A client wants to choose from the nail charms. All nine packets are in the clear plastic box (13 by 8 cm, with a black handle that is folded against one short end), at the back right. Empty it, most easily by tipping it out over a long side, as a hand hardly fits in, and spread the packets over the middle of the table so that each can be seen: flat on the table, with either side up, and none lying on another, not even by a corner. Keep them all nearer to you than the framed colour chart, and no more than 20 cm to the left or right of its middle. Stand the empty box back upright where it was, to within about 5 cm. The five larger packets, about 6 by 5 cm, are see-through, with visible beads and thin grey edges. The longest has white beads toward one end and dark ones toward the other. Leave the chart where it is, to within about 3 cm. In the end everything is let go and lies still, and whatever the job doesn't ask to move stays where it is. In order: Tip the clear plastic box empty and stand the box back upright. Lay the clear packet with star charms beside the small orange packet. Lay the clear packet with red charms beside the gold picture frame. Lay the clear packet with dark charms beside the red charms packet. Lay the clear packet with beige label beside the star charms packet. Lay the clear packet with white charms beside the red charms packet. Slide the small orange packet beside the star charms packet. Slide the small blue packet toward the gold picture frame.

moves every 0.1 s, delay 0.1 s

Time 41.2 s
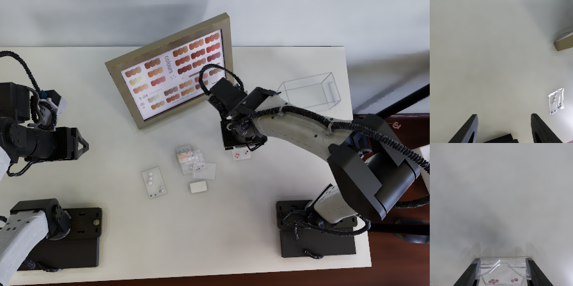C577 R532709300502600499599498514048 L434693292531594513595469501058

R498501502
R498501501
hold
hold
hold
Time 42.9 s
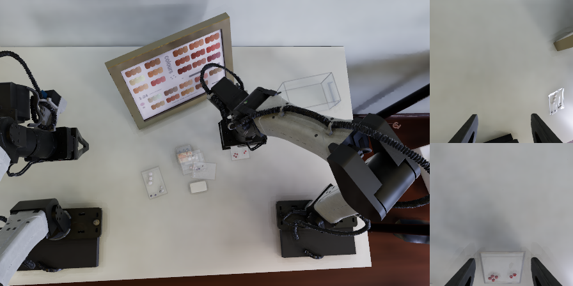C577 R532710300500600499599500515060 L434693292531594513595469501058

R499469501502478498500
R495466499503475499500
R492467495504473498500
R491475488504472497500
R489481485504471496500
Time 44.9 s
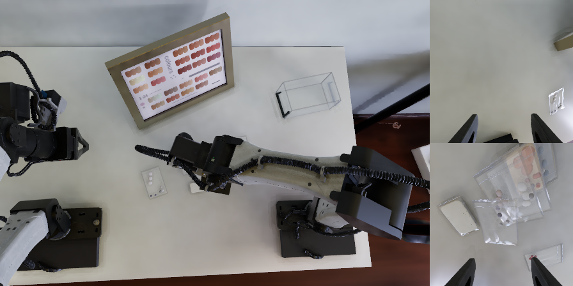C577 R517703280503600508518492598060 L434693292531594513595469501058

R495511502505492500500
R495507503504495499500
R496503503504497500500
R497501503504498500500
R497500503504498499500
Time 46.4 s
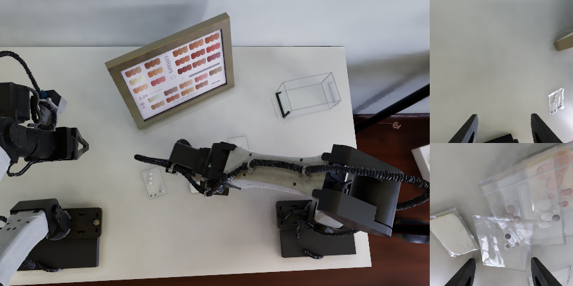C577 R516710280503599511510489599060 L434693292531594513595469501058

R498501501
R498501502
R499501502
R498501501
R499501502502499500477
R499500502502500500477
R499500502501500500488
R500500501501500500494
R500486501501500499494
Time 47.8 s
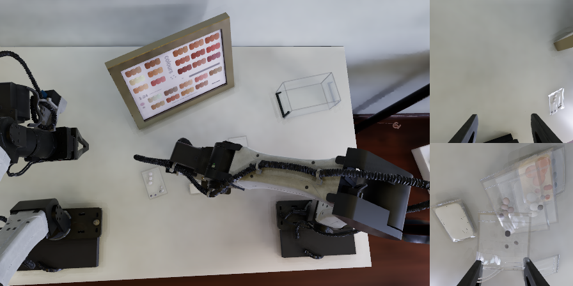C577 R516705280500599513507487599043 L434693292531594513595469501058

R549495479489495498500
R544497479488495498500
R532495481490496500500
R522500484492497501500
R517504486493497501500
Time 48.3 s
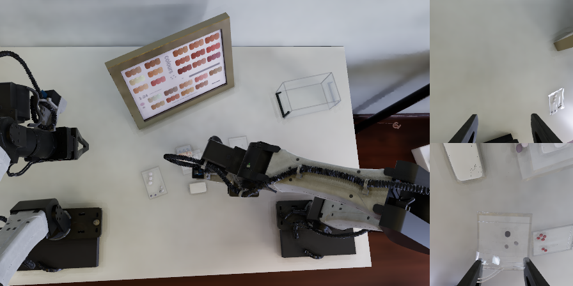C577 R531704276501600506502494600043 L434693292531594513595469501058

R515507488493498501500
R509505491494499502500
R503502494496500504500
R498499496497500506500
R496497497498500506500
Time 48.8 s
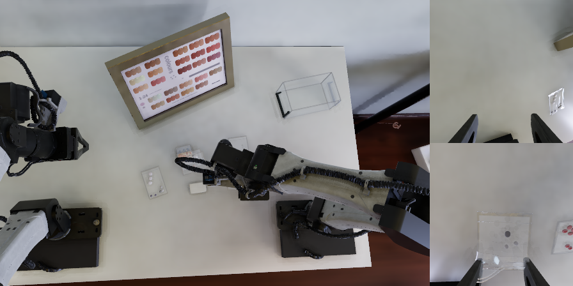C577 R538708273506600501500499600043 L434693292531594513595469501058

R495495497498501506500
R494497497498501505500
R495500497498501505500
R496503497497501505500
R497504496497501504500
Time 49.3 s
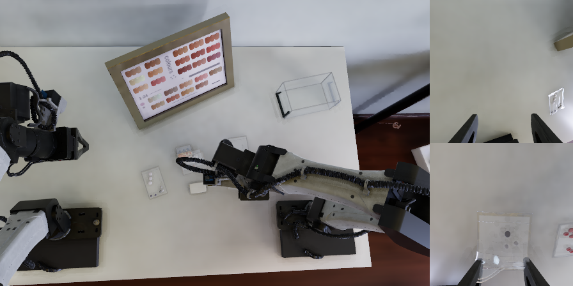C577 R537709273504600502499498600043 L434693292531594513595469501058

R496501496497501504500
R496500497497501503500
R496499496497501503500
R497499496497501503500
R498499496497501502500
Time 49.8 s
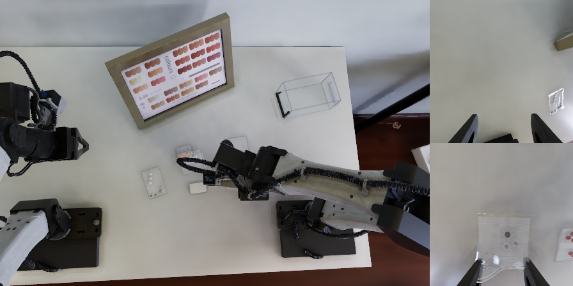C577 R537710274503600502499498600043 L434693292531594513595469501058

R498499496497501502500
R499499496497501502500
R499499497
R500499498
hold
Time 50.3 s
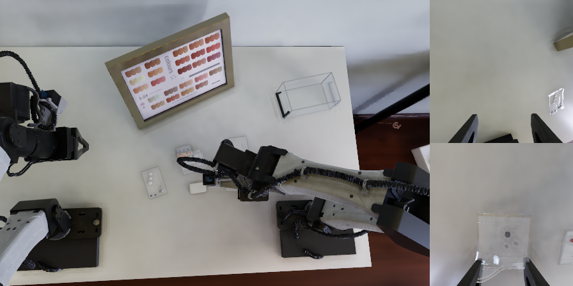C577 R536710273501600499500501600043 L434693292531594513595469501058

hold
hold
R500498501
R500498501
hold
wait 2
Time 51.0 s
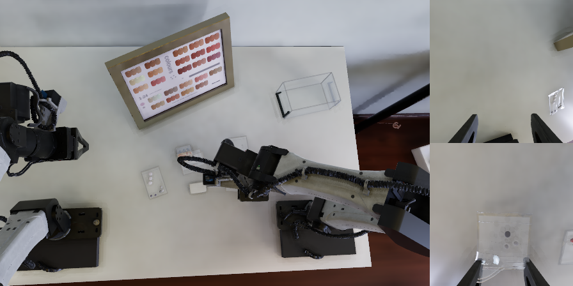C577 R536710272501600499500501600043 L434693292531594513595469501058

hold
hold
R501500500500500499514 L513501494501503501500
R501500500500500499512 L525502488502505503500
R501488501500502500508 L534503482504512506500
R502477501500504500500 L534506481505514509500
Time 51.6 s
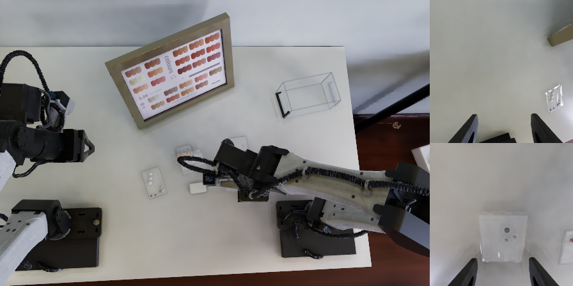C577 R536710272501600499500501600056 L439692290530595512595470493058

R503474504499512502500 L531509482505514511500
R503476507498519504500 L530509485507514513500
R507483507497525504500 L529509488508513513500
R509488506496526505500 L529509490509513513500
R507489507496527506500 L531507495510513512500
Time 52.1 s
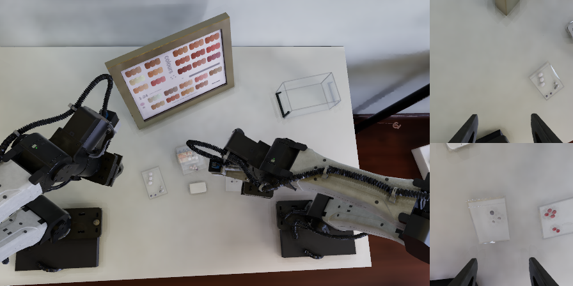C577 R538703275496600499518502598056 L454694281520598508591485462058

R508491508496527506500 L535502500512514511500
R509494506495527505500 L541498505513515509500
R509495505495527505500 L543497507513516508500
R509496505495527505500 L543499508512517508500
R510497504495527505500 L542500509512518508500
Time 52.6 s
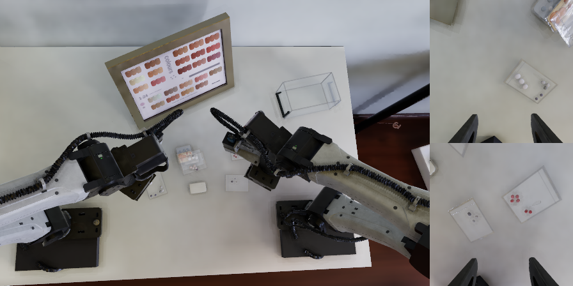C577 R541699281487599500550506586056 L469696277504599512579504439058

R510497504494527506500 L542500510512519509500
R510497504494527506500 L542500511512522509500
R509497505494527506500 L542500513511523510500
R509497505495527506500 L540501514511524511500
R509497505495527506500 L539501514510525512500
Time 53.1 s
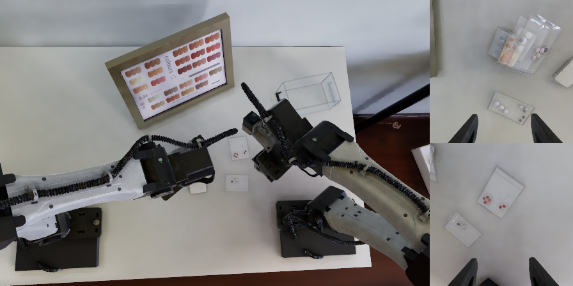C577 R546697285479598503576514564056 L487697280497598521561518423058

R508497505495527507500 L536502513510526514500
R508497506495527507500 L533502513509525515500
R507498505495526507500 L529503512509524516500
R504499503495519505500 L515502508507517514500
R503499503496518505500 L505511505505511511500
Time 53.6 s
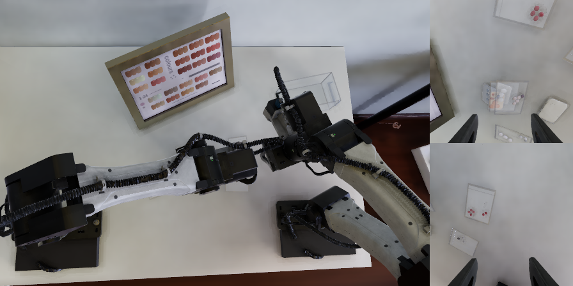C577 R550695289474596508591522535056 L505698286495595531535531412058

R503499503496517505500 L497517503503507509500
R503498504497517505500 L498522502503505508500
R501499502497512504500 L499518502503504505500
R502499504497515505500 L500511502503503503500
R504498506497518505500 L501506502503503502500
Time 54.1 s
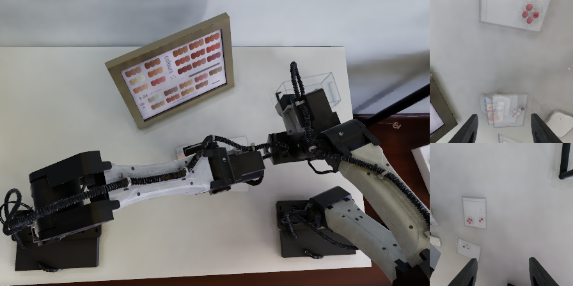C577 R552694291471595511595527516056 L506703287490594532528534410058

R504498506497517505500 L499505501503502502500
R501499503498511504500 L499505501503502502500
R498499502499506503500 L499505501503502502500
R497500501499503502500 L498508501502502502500
R497500501 L497511500501502502500
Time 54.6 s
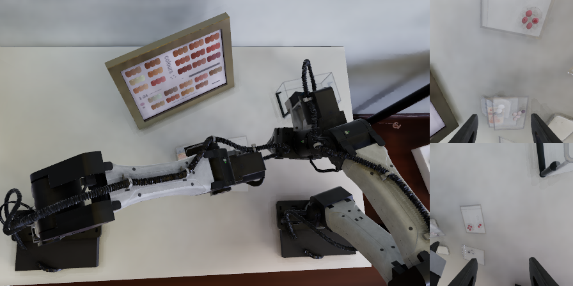C577 R553693293470595513595530502056 L507703287490594534527535410058

R498500501 L497513500
R498500501 L496513499
R498500501 L496512500
L496509499
L496506499
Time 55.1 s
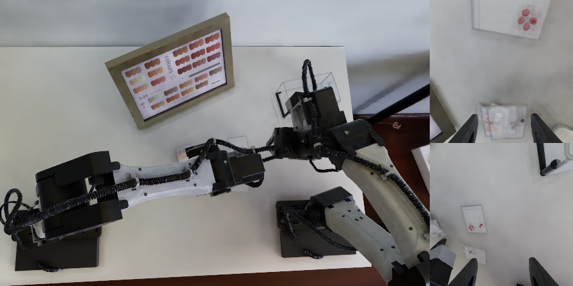C577 R553693293469594513595531500056 L507707287490593535526536410058

L496505499
L495504499
L495504499
L496504499
L497502500
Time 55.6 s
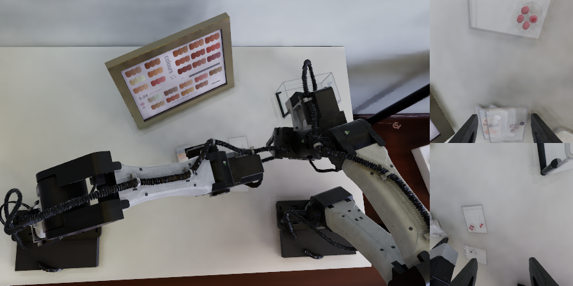C577 R553693293469594512595531500056 L507707287490593535525536410058

L499501500
hold
hold
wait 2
L499502500500500501481
L499503500500500501481
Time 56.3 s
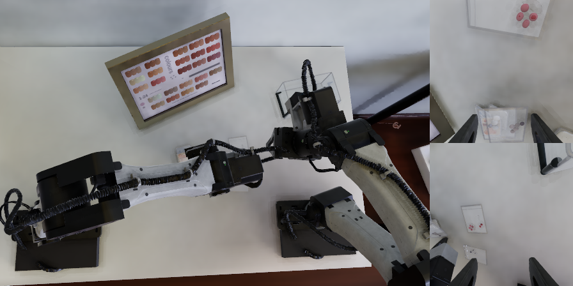C577 R553693293469594512595531500056 L507708287490593535525536410054

L500502500500500500490
L500501499500500500495
L500488499500499500495
L500475499499499500495
L491471502496500499505
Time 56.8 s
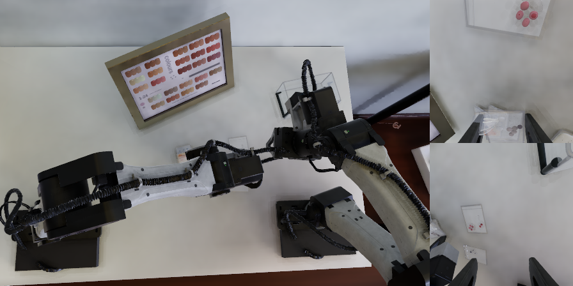C577 R553693293469594512595531500056 L506708287489593535525537410045

L483468505493501498500
L474472508489501496500
L465478510487501496500
L461487508485502496500
L465492505484504495500
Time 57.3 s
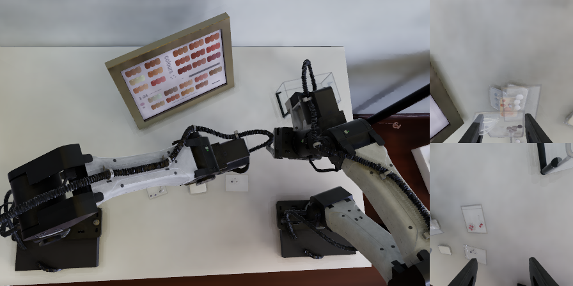C577 R553693293469594512595531500056 L497703291489595528525530408045

L472492504484505493500
L480491505485505490500
L489490503488504490500
L496495500491504490500
L501498498494504491500
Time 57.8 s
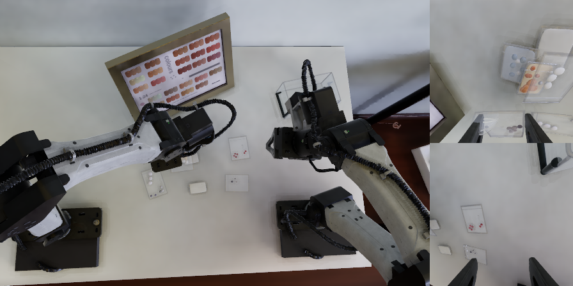C577 R553693293469594512595531500056 L482705294489599513524515404045

L502501498495503492500
L504499501496501492500
L506497502497500491500
L507494501498500492500
L507493500498500493500
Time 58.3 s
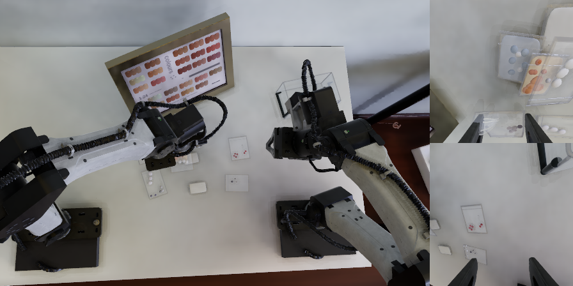C577 R553693293469594512595531500056 L480708294491599508521510403045

L509494500498500493500
L508497500498500493500
L507500499498499493500
L506501499498499494500
L507498499498499494500
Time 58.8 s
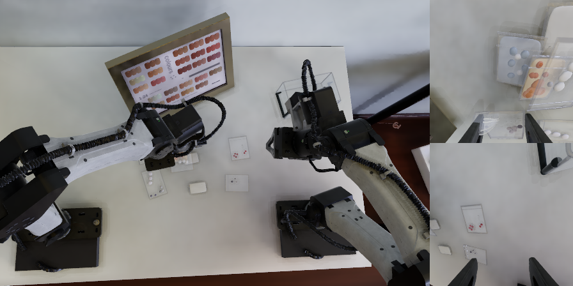C577 R553693293469594512595531500056 L480710294493599509520510403045

L508496500498499494500
L508496500498499495500
L508496500498499495500
L508496500498499495500
L508496500498499495500
L508496500498499495500
L508496500498499495500
L508496500498499495500
L508496500498499495500
L508496500498499495500
R489501499502496499500 L508492500498499495514
R479502498502492497500 L508488500498499495513
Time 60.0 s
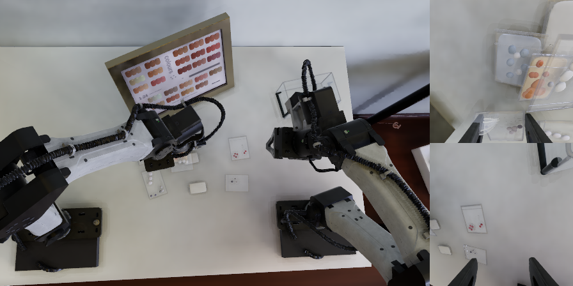C577 R553693293469594512595531500056 L479710294493599509520510403047

R474503498504486495500 L506476498498499494509
R476503502506484493500 L505464496497499494500
R479501507509483492500 L496462491497495493500
R478499509510481492500 L489463488497490491500
R478498510511480492500 L481471484496483490500
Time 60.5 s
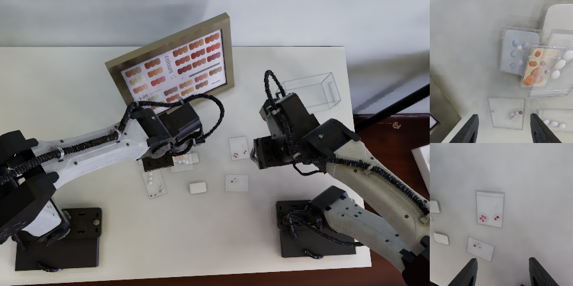C577 R543696288472596505594526522056 L479705294495599510522511403057

R478498509511478492500 L473482480493477491500
R478499509511477491500 L472487479492474491500
R477499509511476491500 L475488480492473490500
R477499508511476491500 L476487481493472488500
R477499508511476492500 L477486483493472488500
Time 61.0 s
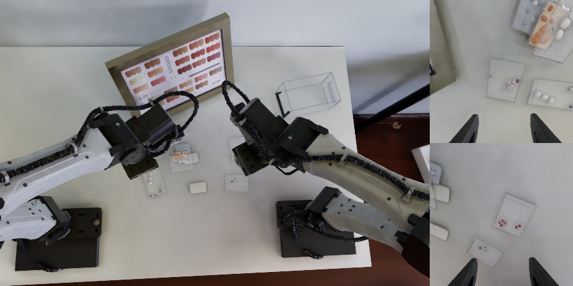C577 R533697287480598505585515551056 L469701289502600508545506411057

R477499508511475492500 L476487485493472488500
R477500508511475492500 L477487487493472488500
R476500507511475492500 L476488489493473488500
R476500507511475491500 L476488491493473488500
R476500506511475491500 L476489493493474488500
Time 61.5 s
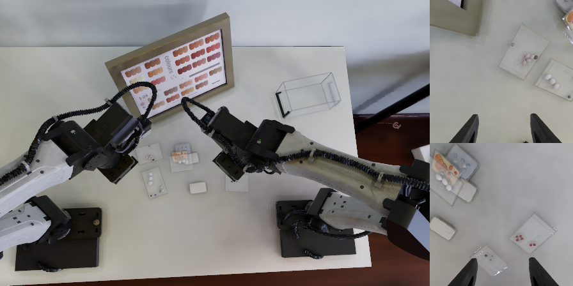C577 R525698287486599507568505574056 L459698287510599508570499428057

R477500506510474491500 L477490495493475488500
R478500506510474491500 L478490496493476488500
R478500506510474491500 L480490498493476488500
R478501505510474490500 L482489500494477487500
R479501504510474490500 L483490501494477487500
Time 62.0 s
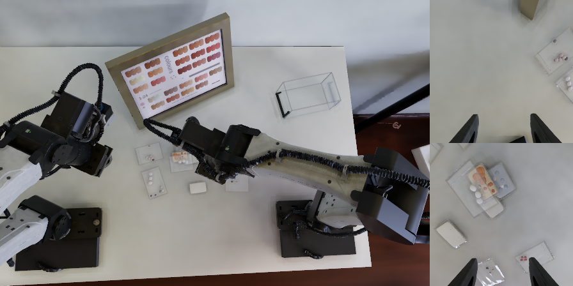C577 R513699286491599512538492592056 L445697289517598509591488460057

R479502504509474489500 L484490502495478486500
R481502504509474489500 L485489503496479486500
R481502504509474489500 L486489505497480486500
R483503502509473488500 L487488506497480486500
R489510502508480490500 L495488504498488488500
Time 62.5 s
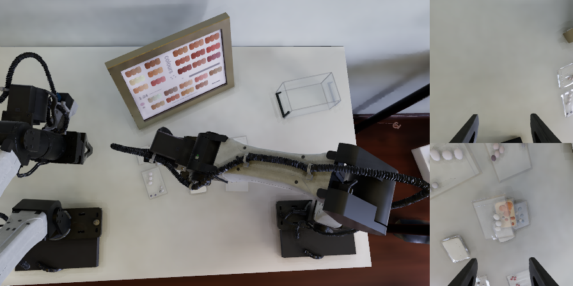C577 R502700285493598518506482598056 L434696292523597512597478493057

R496515503506487491500 L504488502500495490500
R501517504505493493500 L510487501502500492500
R500516505504496495500 L510486502503501493500
R499512504504497497500 L509486502503501494500
R500509503504497498500 L509487502503501494500
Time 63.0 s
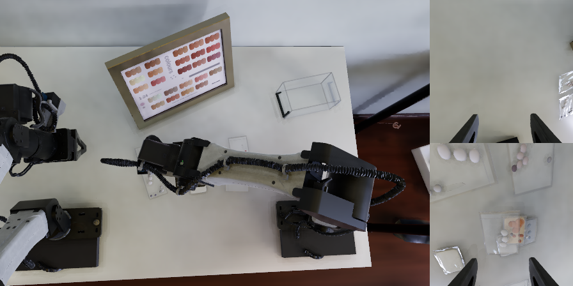C577 R499704285498598520492480598056 L431696292526596511596473503057

R502506503504498498500 L507487503503500495500
R503505502503498497500 L505489503503500496500
R505506502503498496500 L503493502
R506509502503498496500 L501498500
R506512502503498496500
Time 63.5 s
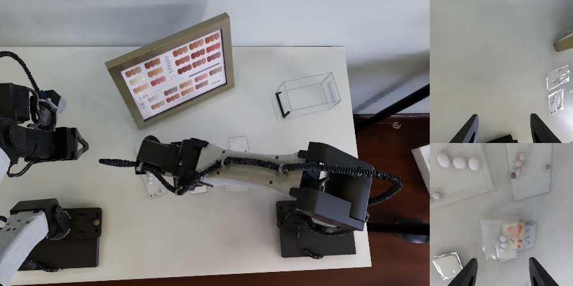C577 R498705285496598521492479597056 L434693292531594514595468501057

R506514501502499497500
R506515501502499497500
R506514500502499497500
R506511501502499497500
R506509500502499497500
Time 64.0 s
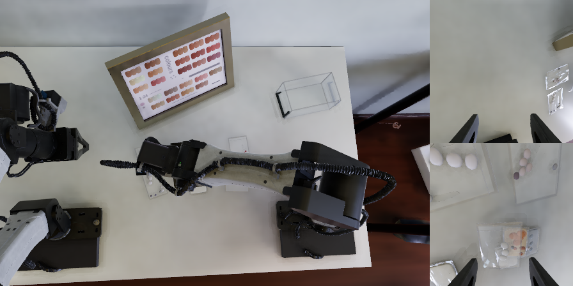C577 R498708286496597522491478597056 L434693292532594513595468501057

R506507500502499497500
R507507500501499497500
R508507500501499496500
R508507500501499496500
R507506500501500497500
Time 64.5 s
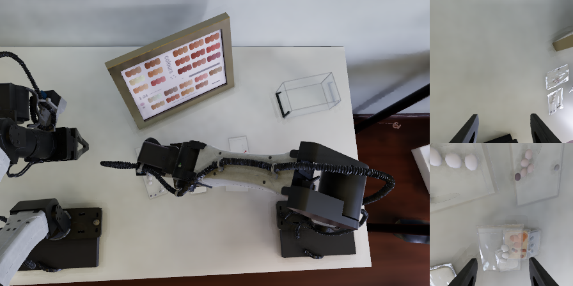C577 R498708286496597522491477597056 L434693292532594514595468501057

R505503500
hold
hold
hold
hold
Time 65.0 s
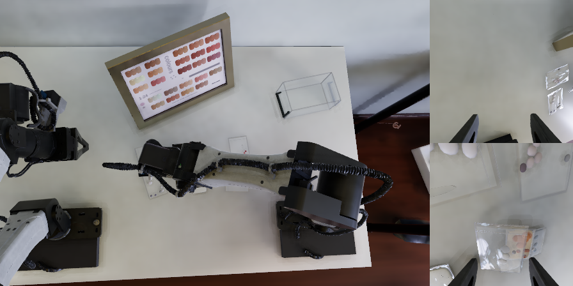C577 R499709286498597523490477597056 L434693292532594514595468501057

R501501500500500500483
R501502499500500500483
R501502498499500500490
R501502497499500499495
R501489497498500500495
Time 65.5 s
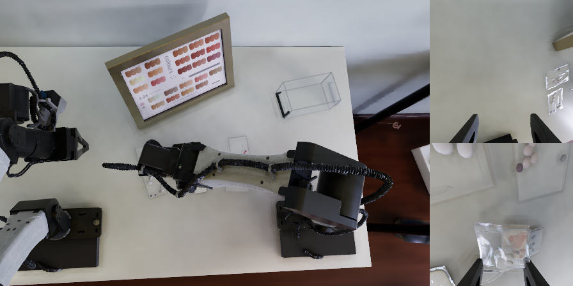C577 R499709286498597525490475596043 L434693292532594514595468501057

R501477497498500500495
R505469497496500500505
R511462498493500500500
R519465500490500502500
R526472501488500503500
R533481501486500502500
R540490496484499500500
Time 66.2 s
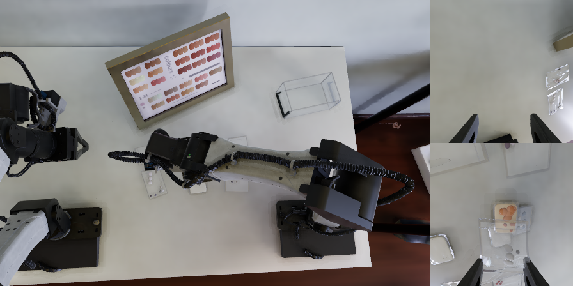C577 R505703288500598520490480598043 L434693292532594514595468501057

R540494493483498500500
R535494492484498501500
R525492491487498502500
R514497491490498503500
R507501490492498503500
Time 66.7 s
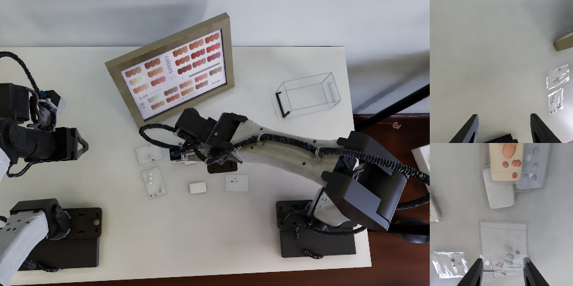C577 R519705290504600506490494599043 L434693292531594514595468501057

R504503492493499503500
R500503495494500505500
R497503498495500505500
R496501498496500505500
R494498498497500505500
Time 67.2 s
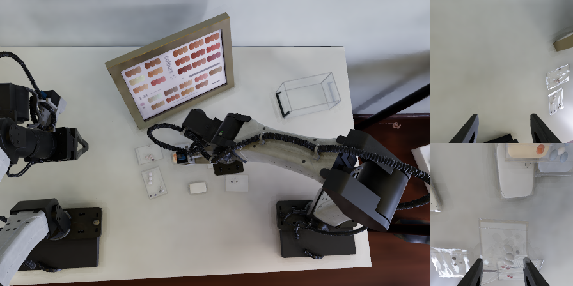C577 R522708288505600502489498599043 L434693292531594514595468501057

R495498498496501504500
R495500498496501504500
R496503497496501504500
R496506497496501504500
R497507497496501503500
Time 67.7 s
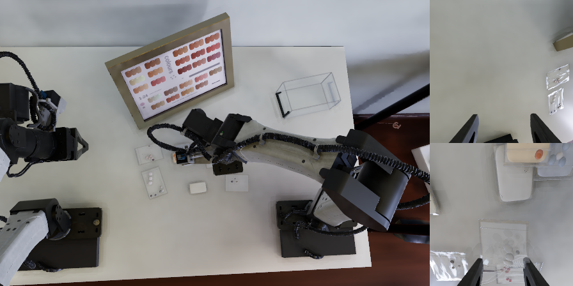C577 R522709288504600503488498599043 L434693292531594514595468501057

R496504498496501503500
R495501498496501504500
R495499498496501504500
R496498498496501503500
R496498498496501503500
